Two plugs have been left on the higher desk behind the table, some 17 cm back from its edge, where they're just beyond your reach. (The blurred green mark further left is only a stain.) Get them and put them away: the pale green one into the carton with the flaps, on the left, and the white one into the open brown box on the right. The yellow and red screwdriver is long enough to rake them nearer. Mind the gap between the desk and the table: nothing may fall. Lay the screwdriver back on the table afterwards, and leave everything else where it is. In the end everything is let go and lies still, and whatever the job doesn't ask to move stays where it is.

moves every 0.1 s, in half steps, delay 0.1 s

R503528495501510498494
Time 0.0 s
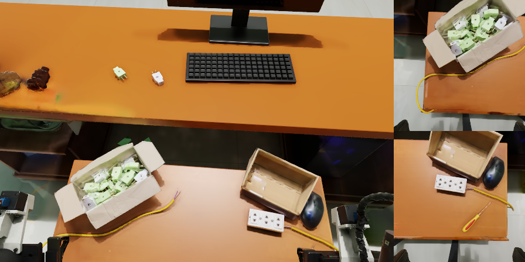C563 R562636252499589545600503496093 L425635260501589546600500497093

R506556490503520499494
R511590481506536497488
R514594483513546494491
R520602489518554492486
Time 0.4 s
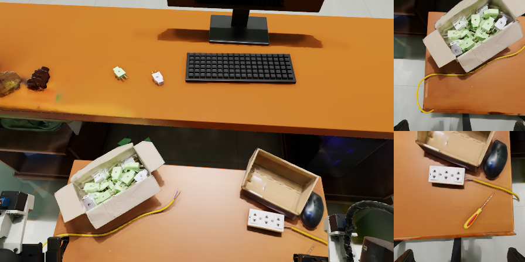C563 R562652247504592540599502484079 L425635260501589546600500497093

R528606495522562490490
R531614499522566490485
R532614500525568489490
R536606502528568488485
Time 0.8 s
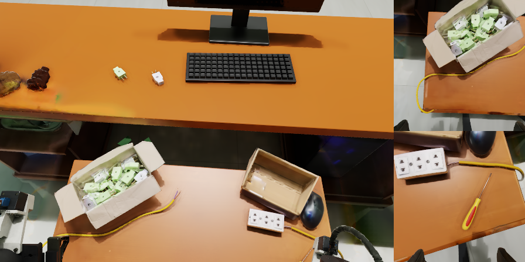C563 R563676241519591537591498459060 L425635260501589546600500497093

R536602502528568488490
R533578507528560488490
R528560511527552490495
R524526518523536492500
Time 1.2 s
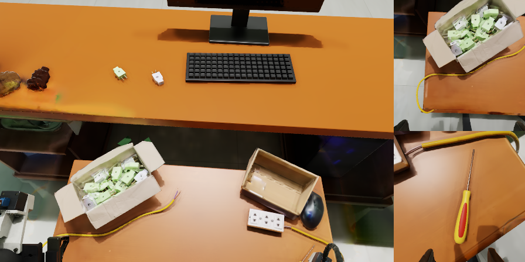C563 R566694238533588535576496436046 L425635260501589546600500497093

R517504519517524494500
R512486519515514495500
R509488512509508496500
R508492507505506496500
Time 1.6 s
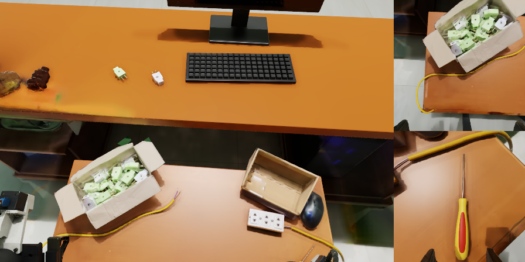C563 R567696240537585537571500429046 L425635260501589546600500497093

R507494504503504495500
R505494503
R502496501
hold
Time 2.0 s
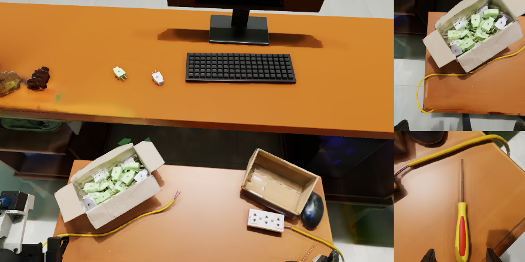C563 R568695240539584538569500428046 L425635260501589546600500497093

hold
hold
hold
R509516508
R521536516
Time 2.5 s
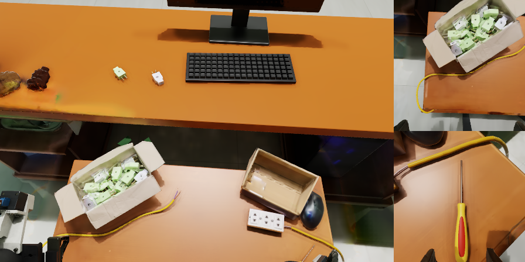C563 R568695240540584538569499428046 L425635260501589546600500497093

R526552519
R525558517501500503500
R513552517
R505544519507496504500
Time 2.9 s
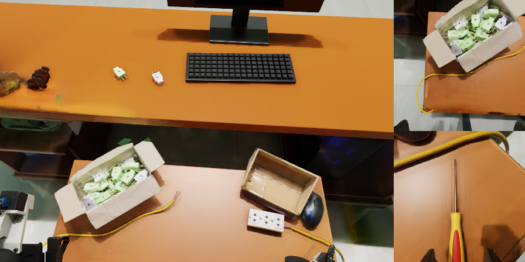C563 R572703242542584534567497426046 L425635260501589546600500497093

R498536515508494502500
R499530511505496503500
R498522508505496503500
R497520505502496504500
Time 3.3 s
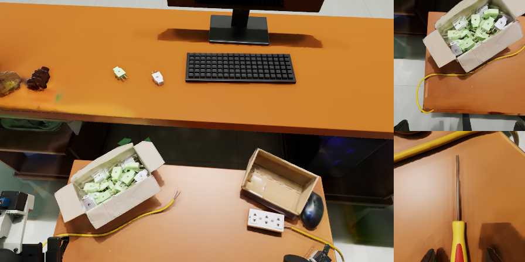C563 R572708243542584536568498426046 L425635260501589546600500497093

R497520501
R497520498
R496518495
R496514495
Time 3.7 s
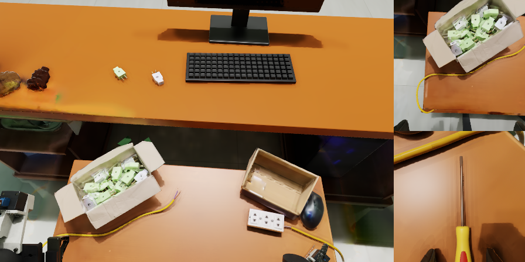C563 R573710244542583537568499426046 L425635260501589546600500497093

R496514491498496503460
R496514491498496503460
R496514491497496505474
R495514488495496504486
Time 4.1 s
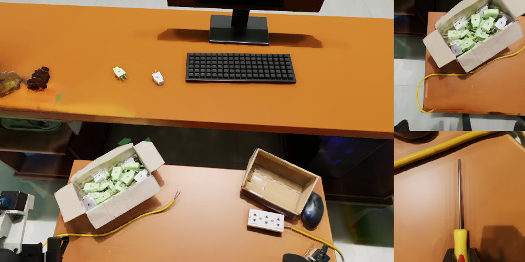C563 R573710245542582539568500427014 L425635260501589546600500497093

R495514488495498504486
R495514485494498503486
R495484485494498503490
R495456485494498503490
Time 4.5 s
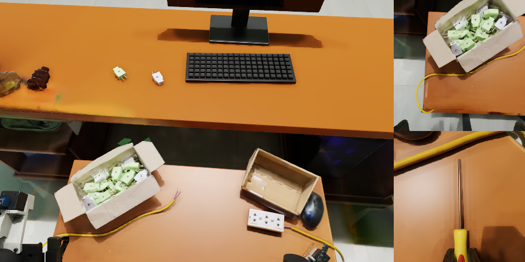C563 R573710245541582539568500427014 L425635260501589546600500497093

R483428493495498504490
R476404509
R432422530
R394454536
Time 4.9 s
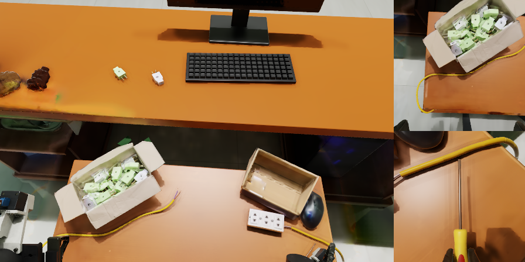C563 R568698247539583540570502429014 L425635260501589546600500497093

R369482540494504499490
R371492541498512496490
R375486551503518495490
R373480557509520496490
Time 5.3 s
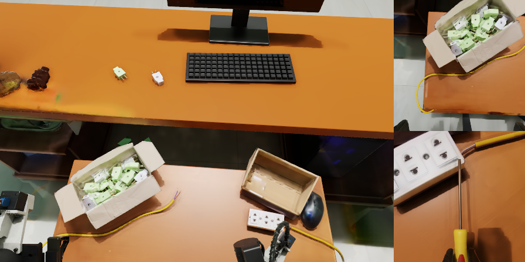C563 R543699254535586537576498435014 L425635260501589546600500497093

R371478560509520496490
R371480558510518494490
R384484551508514493490
R397490543507512492490
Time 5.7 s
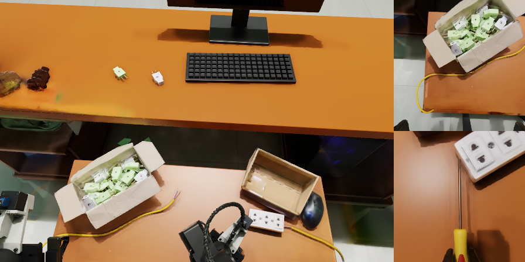C563 R518699266535585539574501433014 L425635260501589546600500497093

R437508526505512491490
R466524515505510491490
R496538502503508490490
R505544503504506493490
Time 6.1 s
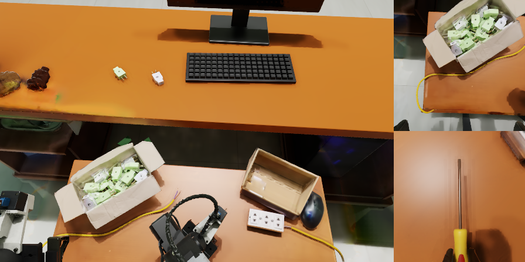C563 R509704269537585537572499430014 L425635260501589546600500497093

R503534506506504494490
R504526505506504494490
R503514506507502495490
R504508505507502495490
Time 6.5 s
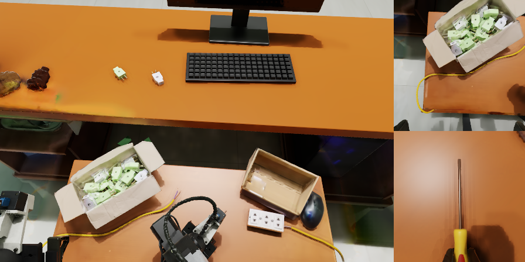C563 R509709269537585538571500430014 L425635260501589546600500497093

R504508500506502494530
R503506499503502495530
R504504498501502494524
R504502498
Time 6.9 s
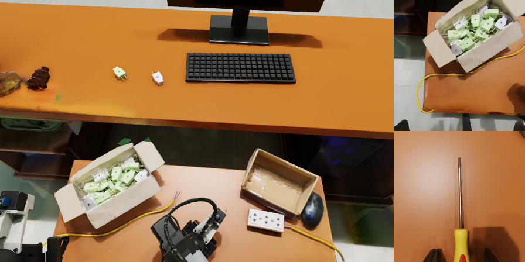C563 R509710270538584539571501429043 L425635260501589546600500497093

R504500498
R504500498
R504500498
R504474498
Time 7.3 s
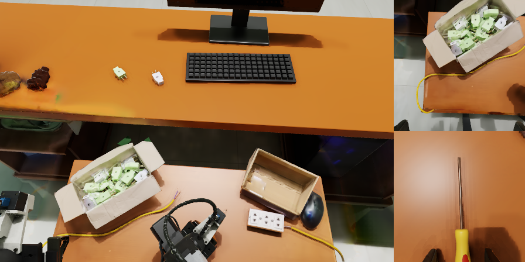C563 R509710270538584539570501429043 L425635260501589546600500497093

R504446498
R507418499499498497500 L525522500506508497500
R507394504504494500500 L550542501512514495500
R528374507509482500506 L589568502521524491490
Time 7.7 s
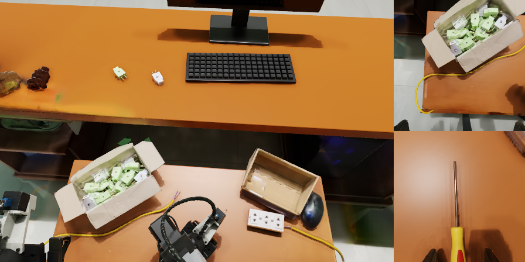C563 R510705269541583537570497429043 L428640259503589545600499494093

R551364511512472500506 L610572512535530488490
R574370512515458497505 L623576522542532483488
R594384512516452493500 L626572533546532480493
R592396516517446491500 L629568541550532478490
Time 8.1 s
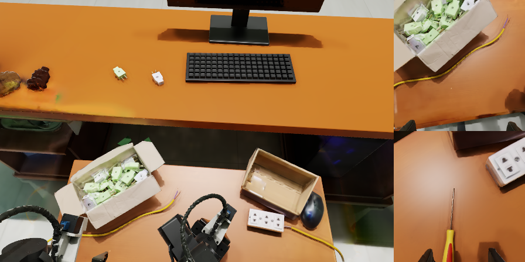C563 R517689269535582546578501438050 L444656255515586549597497477079

R578396524518440492500 L632564543551532476493
R569394528520436493505 L629558544551530476491
R568394527521432496505 L627546544552528474494
R566392526521430496505 L617536546550524473492
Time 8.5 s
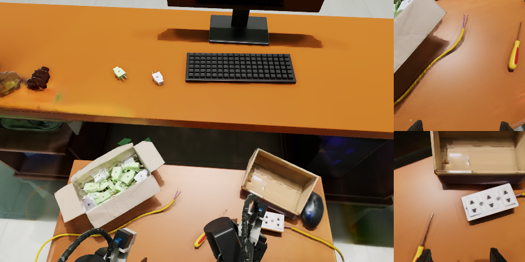C563 R535675270528577557590500456054 L464675255533577555589494455067

R564390525522426494500 L612532545547522474495
R547400522522428494500 L603524545546520476493
R532408521523432497500 L601516541544520475495
R502422522522446498500 L596508538544520475494
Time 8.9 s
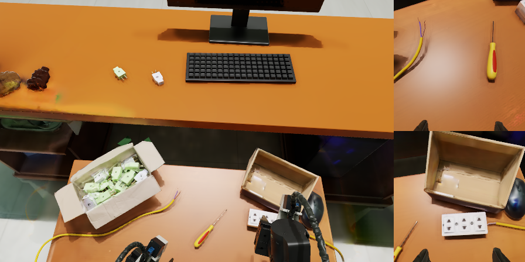C563 R552664271513575565598500481057 L481692256548566558580495440057

R482432520522460501500 L594504537543520474500
R473442515521472500500 L590500533543518474494
R477448512520480502500 L586496531542518475500
R484446512520486502500 L563472527536512477500
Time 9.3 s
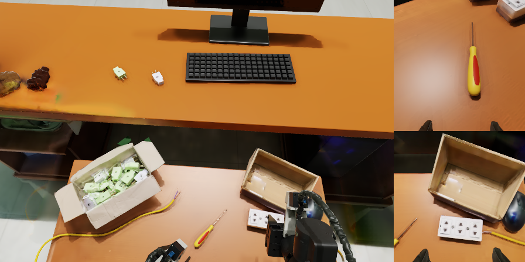C563 R553662272506575566600499492057 L493702257558558558572497431050

R486446513521488503500 L541454525530506480500
R489450512519492504500 L522444522524502482500
R494464510515494502500 L514460515516502488500
R498484508508498502500 L508474509511500493500
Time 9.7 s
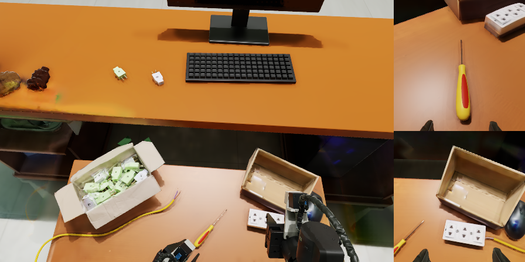C563 R551657273502570571600500497057 L497700260562549561571498429050

R500498504 L506480506509500496500
L504484505506500497500
R502504501 L503490502
R503506499 L502494501
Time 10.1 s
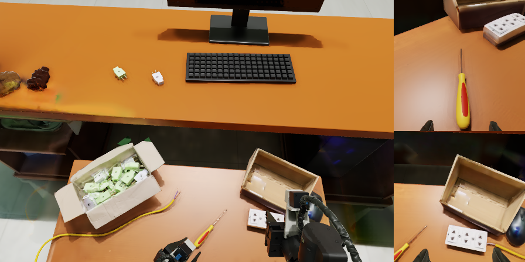C563 R550655274500568573600501499057 L498697260563546562570499429050

R503506499
R501506498
R501506498
R501506498
R501506498
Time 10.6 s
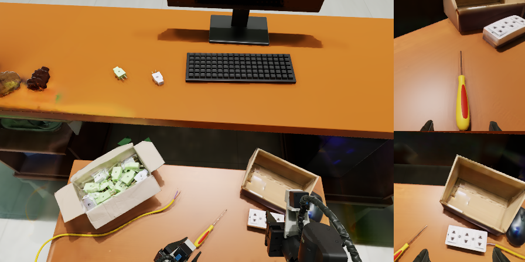C563 R550655274500568574600501499057 L498697260564545563570500429050

R501506498
R501506498
R501506498
R501506498
R501506498
R501506498
R500506500
R500504500
hold
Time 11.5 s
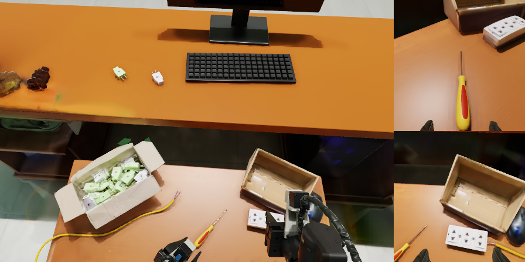C563 R550655274500568573600501498057 L498697260564545563570500429050

hold
L515518511
L528536523
L534546526
L529542526502496497500
L520528521506496494500
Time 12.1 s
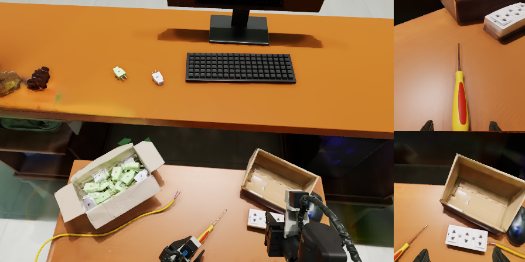C563 R550656274500568573600501498057 L502705262562549561570500428050

L515522518507496492500
L510522515507496492500
L506524513507498492500
L506514510504498493500
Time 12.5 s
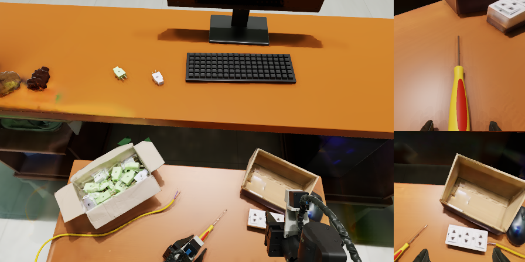C563 R550656274500568573600501498057 L503709264563546563570501429050

L501514505
L497516501
L496516500
L497516501497498501460
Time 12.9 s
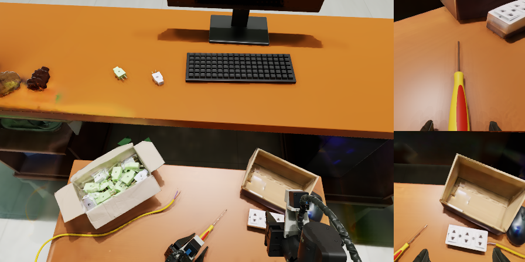C563 R550656274500568573600501498057 L504709264564544564571501429050

L496516500497498501460
L496516500496498502468
L497516498495500501483
L496516495494500503483
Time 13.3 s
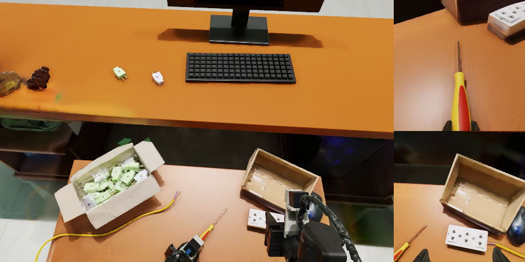C563 R550656274500568573600501498057 L504709265564542564571501430017

L496514495495500504483
L497484494495500504490
L494454494495500504490
L489422499497500505490
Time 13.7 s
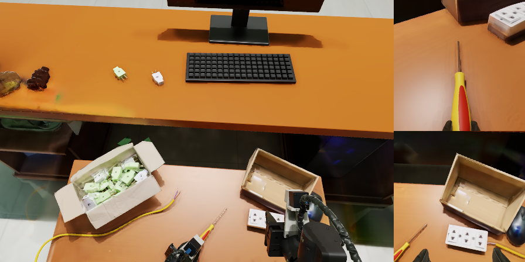C563 R550656274500568573600501498057 L504708265563544564571500430017

L489394507502500504490
L468382528511500513490
L446384550513500526490
L422384568519500539490
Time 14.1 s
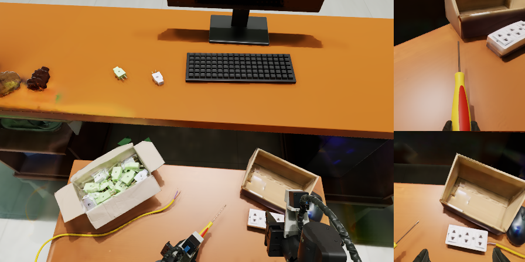C563 R550656274500568573600501498057 L501693267561545565572503431017

L415388569523504545490
L412394565521508551490
L412394565522510554490
L412386565525510553490
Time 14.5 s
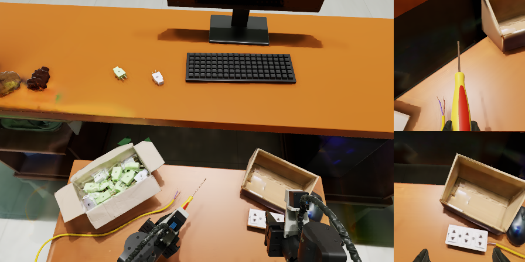C563 R550656274500568573600501498057 L487676281548550572573524436017

L414376566528510553490
L414372566529510551490
L414368571530512552490
L418382587530512552490
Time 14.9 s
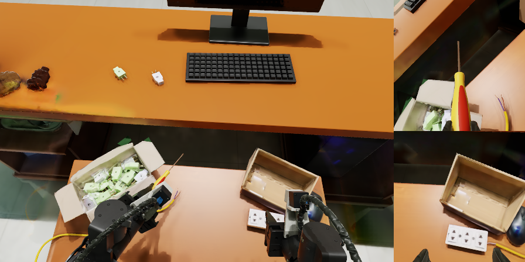C563 R550656274500568573600501498057 L470656296533551579562551441017

L422404601528510553490
L433432618528510553490
L439442631529510551490
L446448640530508549490
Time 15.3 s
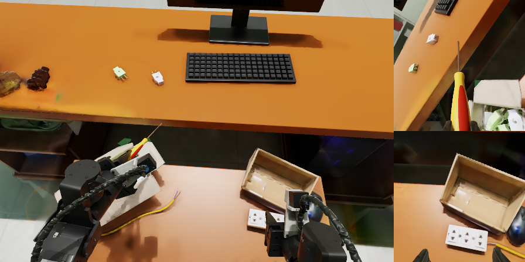C563 R550656274500568573600501498057 L459648313523551583549568445017

L450448644533506547490
L457448625533504539490
L463446606531504534490
L474442566528502523490
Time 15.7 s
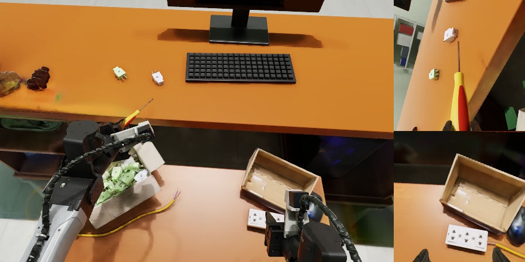C563 R550656274500568573600501498057 L452649336515549586530580449017

L485434535526502515490
L490436513521502507490
L494434510520502505490
L494436510521500503490
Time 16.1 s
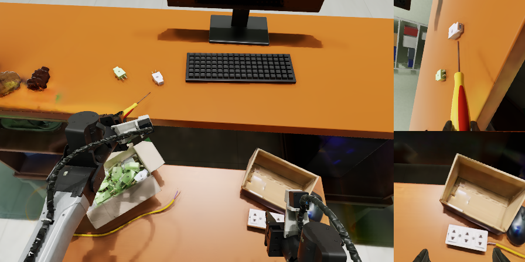C563 R550656274500568573600501498057 L451649339513548587525583450017

L494438510520500502490
L493446508518500501490
L494454506514500499490
L495466501510500499490
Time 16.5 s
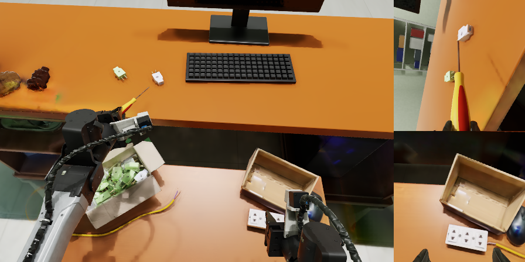C563 R550656274500568573600501498057 L450645341513543589524586455017

L499476497505500499490
L503480495
L503484495
L503486495
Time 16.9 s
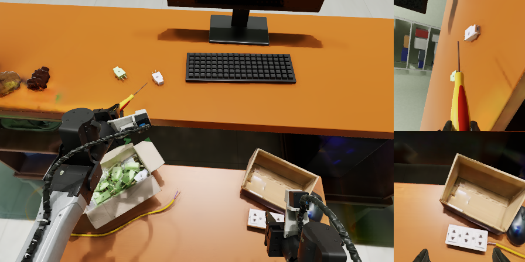C563 R550656274500568573600501498057 L449643341512541590524587457017

L504492498
hold
L503506499
L503508499
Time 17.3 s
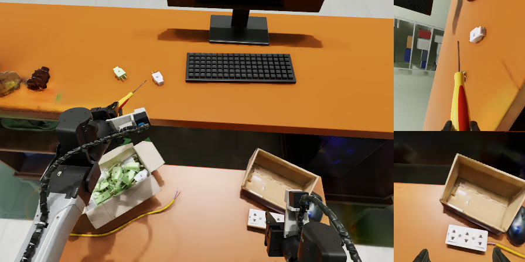C563 R550656274500568573600501498057 L449641341512540591524587458017

L503508499
L503508499
L503508499
L503508499
L503508499
L501508498
L501506498
L500506500
L501506498
L497514526501506510490
L493524553504510521490
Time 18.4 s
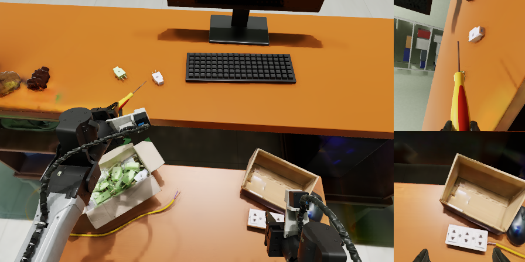C563 R550656274500568573600501498057 L450641341513540591524587458017

L487538584506514531490
L478564603503514536490
L473578609499514538490
L473578604499514538490
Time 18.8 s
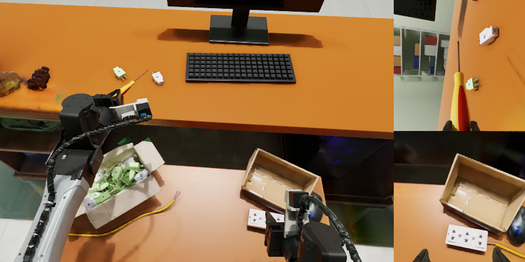C563 R550656274500568573600501498057 L449641353514537592512592462017

L478570587500512532490
L484568569500510525490
L490572550496506519490
L493574540496504511490
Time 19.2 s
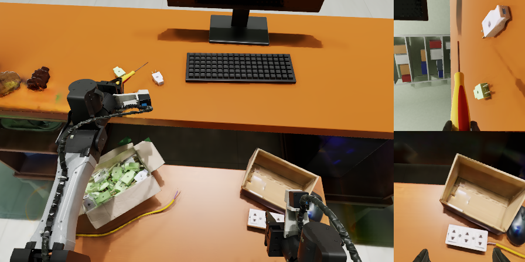C563 R550656274500568573600501498057 L447647368514534593497594466017

L494582531493502508490
L495584529494500506490
L495584529495500504490
L497582530
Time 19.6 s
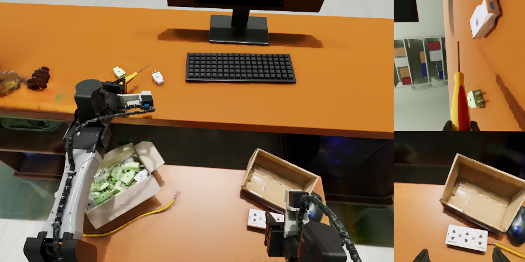C563 R550656274500568573600501498057 L447656371514537592495593463017

L495560525
L494540519
L512524502502502504490
L531524490501504503490
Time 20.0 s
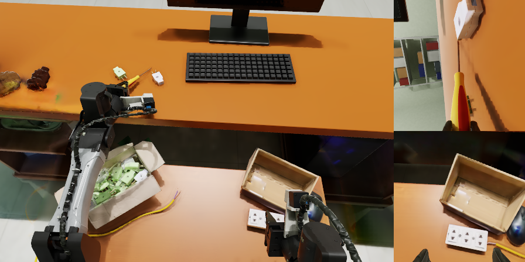C563 R550656274500568573600501498057 L447659373514536592495593464017

L550526478498524503490
L563512467498544503490
L575506457500556504490
L577502449502562504490
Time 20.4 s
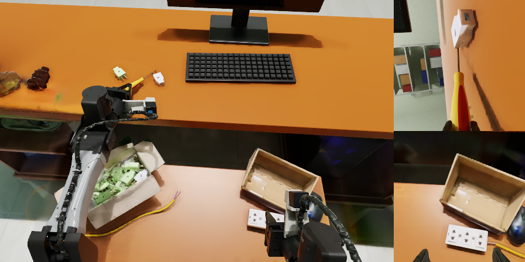C563 R550656274500568573600501498057 L453660370526535590491594466017

L567500444505548503490
L558498443508534502490
L545498445512510500490
L539500448515492497490
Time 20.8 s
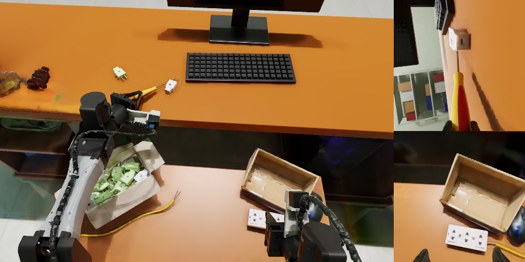C563 R550656274500568573600501498057 L459660363540533585486594470017

L547504446516478496490
L548506444515468495490
L548506444511460497490
L545508445507454499490
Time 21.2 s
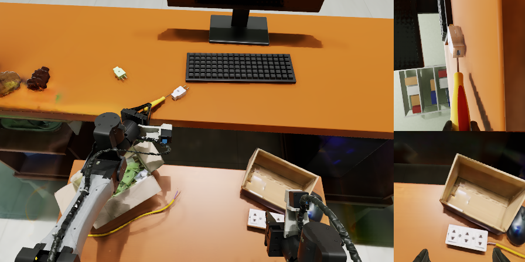C563 R550656274500568573600501498057 L468661353535528589490596474017

L544514447504452500490
L540522449503450499490
L541528452502448501490
L542536455499448502490
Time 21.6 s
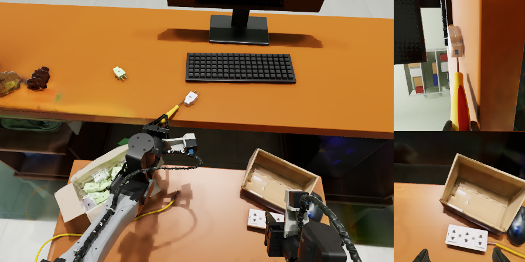C563 R550656274500568573600501498057 L480661344519525595495597476017

L547534458496452502490
L552534461494454503490
L555532469493464505490
L558532478494474506490
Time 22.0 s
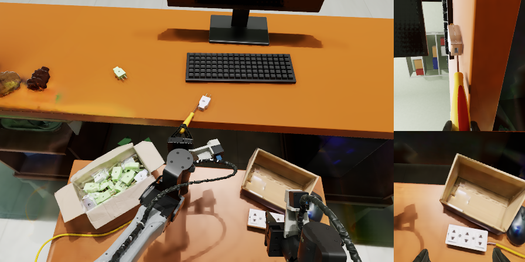C563 R550656274500568573600501498057 L494661336504524597499597476017

L556536483494482506490
L554538487494488506490
L532536493494490506490
L513532498494492506490
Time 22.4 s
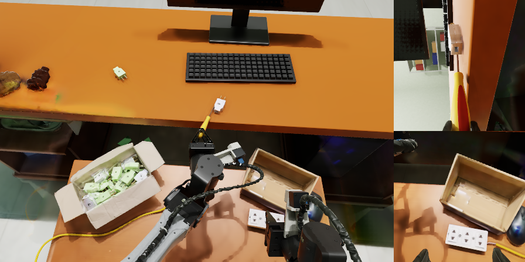C563 R550656274500568573600501498057 L506661333500524597500597476017

L492518502494492506490
L488502505494492506490
L483486502494492506490
L481472496494492506490
